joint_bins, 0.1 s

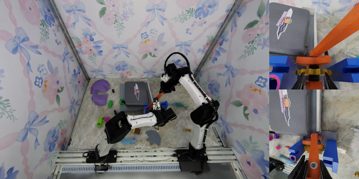R joints 19 116 123 -84 -15 17, 386 -125 231, 12 32 -94, 8 -95 -31, 20. L joints -67 116 87 -30 -52 -60, 305 -75 143, 84 1 -54, 9 -99 11, 33. Camera -116 85 900, 62 -1 -78, -1 -100 0

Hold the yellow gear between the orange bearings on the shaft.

128 128 128 128 128 128 17 127 128 128 127 128 127 94
